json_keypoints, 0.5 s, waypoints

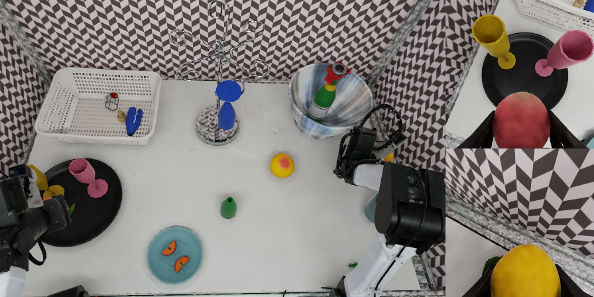R 416 -514 41, 39 -78 -48, -89 -45 2, 65. L 213 375 163, 53 19 -82, 34 -94 0, 62. Camera -12 4 851, 49 -4 -87, -2 -100 3
{"right": {"points": [369.6, -419.7, 98.9, 454.0, -494.5, 40.0, 378.4, -532.9, 41.5]}, "left": {"points": [148.9, 351.5, 261.8, 227.1, 335.9, 163.2, 198.8, 413.2, 162.9]}}

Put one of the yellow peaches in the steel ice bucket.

{"right": {"points": [368.7, -418.9, 98.9, 435.4, -502.9, 40.6, 395.4, -523.2, 41.4]}, "left": {"points": [145.4, 352.5, 192.9, 226.7, 365.4, 103.1, 209.6, 403.6, 102.9]}}
